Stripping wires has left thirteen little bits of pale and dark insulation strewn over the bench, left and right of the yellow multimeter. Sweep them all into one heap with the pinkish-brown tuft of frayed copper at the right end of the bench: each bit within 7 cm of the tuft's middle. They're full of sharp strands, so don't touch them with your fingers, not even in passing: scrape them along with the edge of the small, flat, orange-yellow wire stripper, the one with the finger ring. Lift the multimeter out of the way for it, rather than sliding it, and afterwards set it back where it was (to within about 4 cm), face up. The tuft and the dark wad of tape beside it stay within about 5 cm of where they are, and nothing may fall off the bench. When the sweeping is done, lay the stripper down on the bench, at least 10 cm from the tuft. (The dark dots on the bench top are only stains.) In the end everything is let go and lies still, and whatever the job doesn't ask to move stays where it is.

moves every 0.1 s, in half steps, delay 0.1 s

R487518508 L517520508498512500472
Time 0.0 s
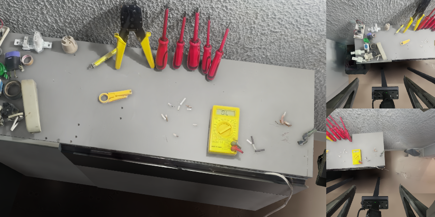C571 R585681287506589546598503480092 L411681319508590544598500483092

R472534517500498500500 L534542518498524502472
R458550523498498500500 L547556527498534502487
R452552524 L557560525498540502500
R460544519500502498500 L553552522498538502500
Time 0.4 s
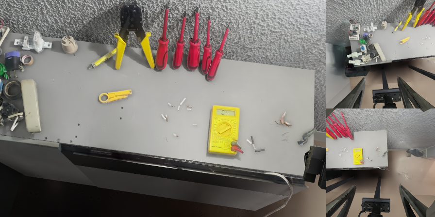C571 R580688291503590544599504484092 L415688322511590541596501474065

R462544519 L555554522498540502500
R460546523502504496500 L557556525498542502500
R462542519 L553552524498540500500
R464546518500504498500 L555556522498542500500
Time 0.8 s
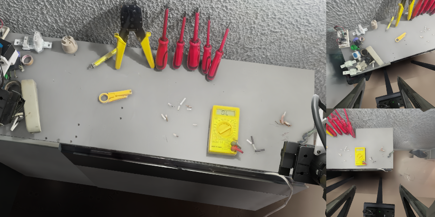C571 R572697295503590544599504486092 L423698326516591537590502456065

R462548523 L557556523498544500500
R464546522500504498500 L557552520498542500500
R462550523 L557554521498542500500
R461558527498504496500 L559556523498544500500
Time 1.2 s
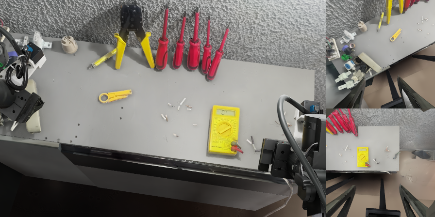C571 R565705299502590544599504487092 L431708330521592532580502440065

R465556524 L557552521498542500500
R464558522496502496500 L557556520498542500500
R463558527 L559558521498544498500
R463556525 L557554520498542498500
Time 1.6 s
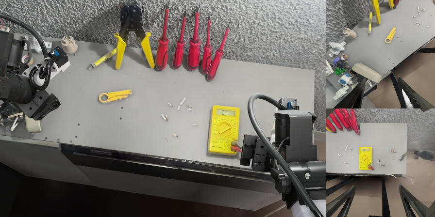C571 R558714303502590543599503489092 L438717334525593526567502426065

R462560523496502498500 L559556519498542498500
R461560525 L561554523500544498500
R462556523498502496500 L557546523500542498500
R462556521 L558542527502542498500
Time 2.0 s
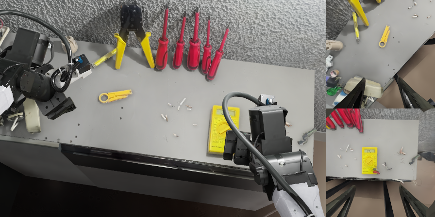C571 R551723308501591542599503490092 L446729337527595516552499415065

R466550520498502496500 L559528535507540495500
R470546520 L557520538509536493500
R478540515 L550514532507532493500
R481532512 L544510529505526493500
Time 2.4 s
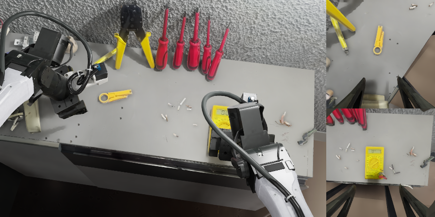C571 R545731311501591541600503491092 L452738339528596509537498407065

R485526510500502496500 L541504527507524493500
R489524509 L537502526507520491500
R491520507 L535498524507518491500
R491518507 L533496524505516491500
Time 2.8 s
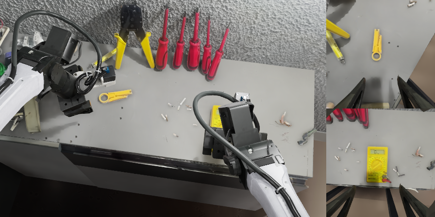C571 R542735313502591540600502491092 L455742341529596505528497404065

R491516507 L533496522505516493500
R491518507 L533498520505516493500
R491516507 L530498517505514493500
R495512505 L526494515505512493500
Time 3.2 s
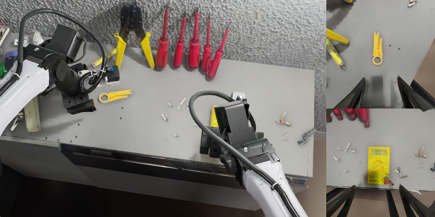C571 R541737314502592540600502491092 L457744342529596504523497403065

R498508502 L522490516505508491500
R498506502 L522486516505508491500
R498506502 L522486516505506491500
R498506502 L520486516505506491500
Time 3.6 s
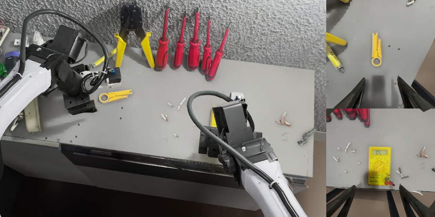C571 R540737314502591540600502491092 L457744342529596504522497402065

R500506500 L520488516505506491500
R502504500 L518490512503504494500
L511494507
L506498503
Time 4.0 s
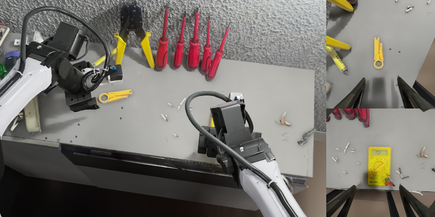C571 R540737314503591541600501491092 L459743344532595505520498402065

hold
hold
hold
R507510527 L505520505502502500500
R514520555498502500500 L511542507500504500500
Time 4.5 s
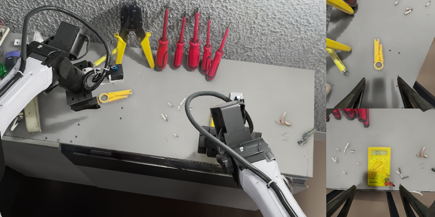C571 R540738315503591541600501490092 L460743345533594505519499402065

R517516558 L508546499
R517510560 L505550491494504503500
R513508559508500503500 L503544492
R507522545506498503500 L501546488
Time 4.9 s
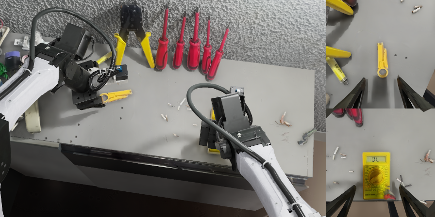C571 R542744321506592538599499488092 L463748348534594507517501402065

R503532528 L498552480493500505500
R502534516 L493544475491500505500
R505540505 L491532475491498505500
R504534498 L489522477493498505500
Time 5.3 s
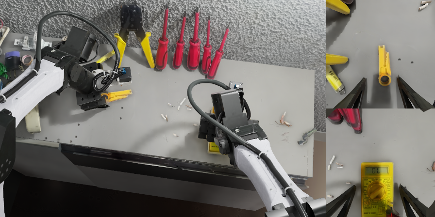C571 R542750326505591542599500488092 L464752348534594507516502401065

R502520496 L489520479493498505500
R500504500 L487520479493498505500
L487520479493498505500
L490516483494498503500
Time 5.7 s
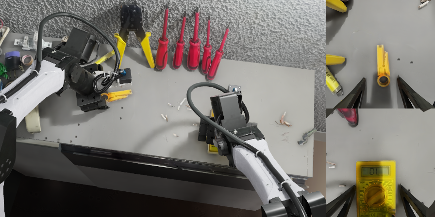C571 R543753325505592540599500488092 L464753347534594506516500401065

L493508491
L493506493
L493506493
R500498502500498502460 L493506493498498502460
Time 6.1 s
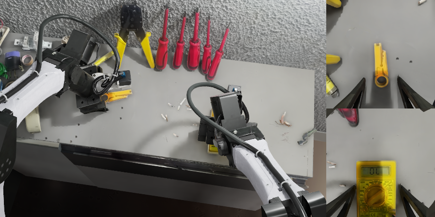C571 R542753325505592540599500488092 L464754346533594505516500401065

R500498502500498502460 L493506493496498502460
R500498502500500502460 L493506493496498502460
R502498502500500502460 L495504495496498502473
R500498502500500502460 L496504496496498502474
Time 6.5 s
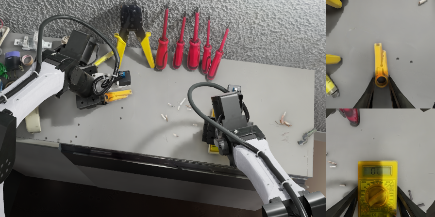C571 R542753325504592540599500489072 L464754347534594506516500401028

L496504496498498502474
L496504496498498502474
R500476502 L487480493
R500452502 L478454488
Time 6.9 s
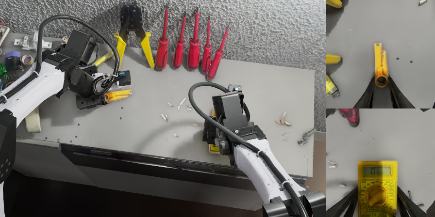C571 R543753325504592540599500489072 L464754346533594505516500401028

R500432504 L475430489
R497412510508500501490 L478408505508500497490
R494416521514500502490 L489412523517500494490
R493424529518500502490 L500420538523502491490
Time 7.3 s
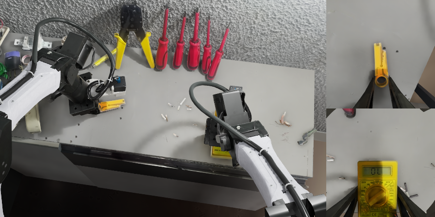C571 R543750322504594533599499489072 L459751339529596495518490402028

R493442523516500502490 L509434539523504491490
R496454517512502501490 L509440539521504491490
R496456515512502501490 L509442539521504491490
R496456515512502501490 L511442539521504491490
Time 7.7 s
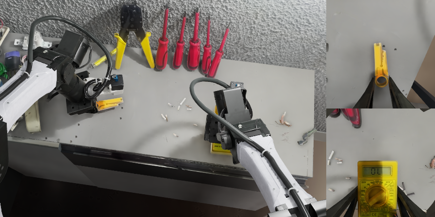C571 R543747323504593535599500489072 L458749339529596496518491402028

R496460517512500501490 L508446535519504492490
R499470512508502501490 L507462521513504494490
R501488506 L503484510506502497490
hold
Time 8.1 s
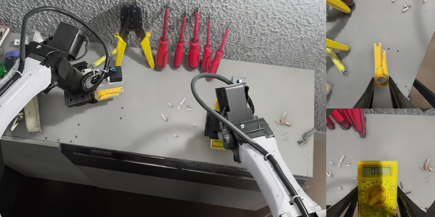C571 R542742326503592540599502489072 L459742343532595504516499401028

R502504500 L502504500
R504504500 L502504500
R502504500 L502504500
L502504500
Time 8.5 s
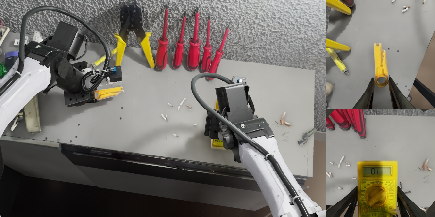C571 R543742326503591540599501489072 L459742344532595504516499401028

L502504500
L502504500
L502504500
L502506498
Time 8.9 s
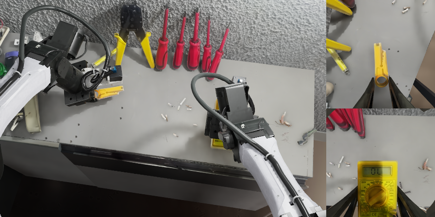C571 R543742326504591540599501488072 L459741344532595505516499401028

L500506498
L500506498
R470504502500496498490 L485498492493492495490
R440504505500494498490 L472488485489484491490
R434506506500494500490 L468486484489482491490
R426516505496494500490 L465478478489478489490
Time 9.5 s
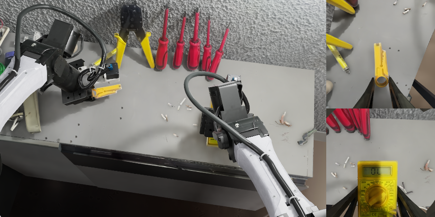C571 R538740327503591542600501490072 L457741344534594504520497402028

R428520502496496498490 L464470470488476487490
R416520506496494498490 L458464467486474484490
R432516502 L466472472488478487490
R434516504498496498490 L468474471488478487490
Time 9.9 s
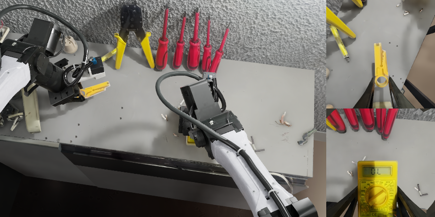C571 R525741328501591541600501495072 L451737343540592503531490405028

R432516506498496498490 L470476465486478486490
R416518508 L462472464484474484490
R432520502498496498490 L470474471488480487490
R434520502498496498490 L474476471488480487490
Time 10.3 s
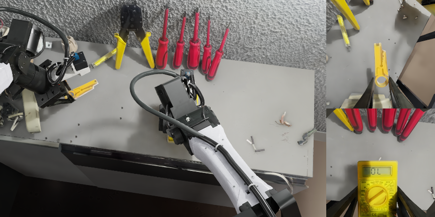C571 R513741330499591541600502498072 L445734340545589503540482410028

R432518504498496496490 L474476469486478486490
R418518508498494498490 L468476468484474484490
R432520502498494498490 L475478473486478488490
R434522502498494498490 L487484475486480486490
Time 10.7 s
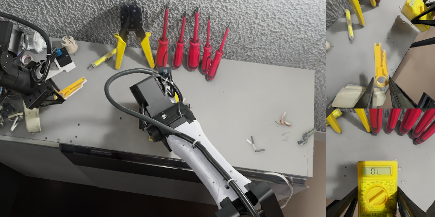C571 R501741331498591542600502501072 L439730338550586503549474417028

R430520504498496496490 L495488476486478486490
R416520508498494496490 L495490476484474484490
R432522500498494498490 L497490476486478488490
R434536500 L499490478484474484490
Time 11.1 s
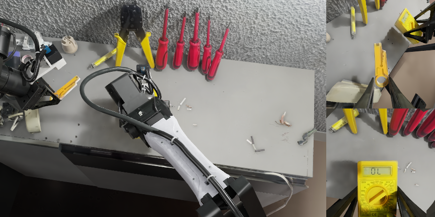C571 R489741333497591541600501505072 L438729337555583503555466424028

R434544502498496496490 L499490478482470482490
R440548505 L500492482484472484490
R459566497498496496490 L502490484482468480490
R479576494 L504490483479462478490
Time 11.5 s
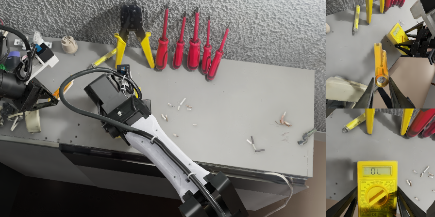C571 R479744334495591541600502507072 L437728336561579505562456435028

R494560497 L506490483477458475490
R507556487493500493490 L508490483473456473490
R508552483491498491490 L510490483470454471490
R508546483493498491490 L510492481470454471490
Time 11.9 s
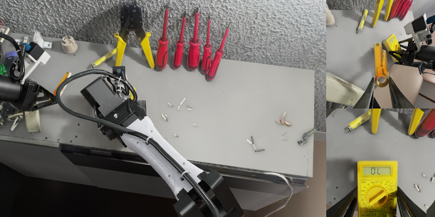C571 R476747335494590543600504508072 L437727336568573511568444452028

R506546485493498493490 L510492481468454471490
R506546485493498493490 L512492480468454471490
R505538487493498493490 L510494483469456473490
R503524490495498495490 L510496479469460475490
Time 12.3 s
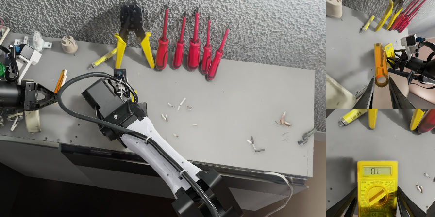C571 R477751334495591541600502508072 L438727336573565520568432474028

R499506494500498498520 L506498481476472481490
R500498496500500500520 L504500481482482488490
R500468496500500500517 L502502484489490493490
R498432500 L500502484494494497490
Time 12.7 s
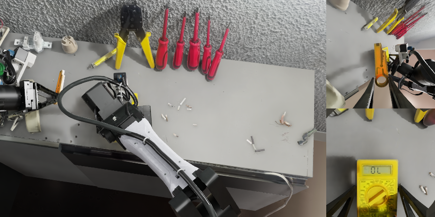C571 R478754333497592540600500508091 L439726335575562523565424490028

R496428504 L500500486
R494406515508502515500 L500500486
R503394512507504523500 L501500490
R505392509507506523500 L499502494
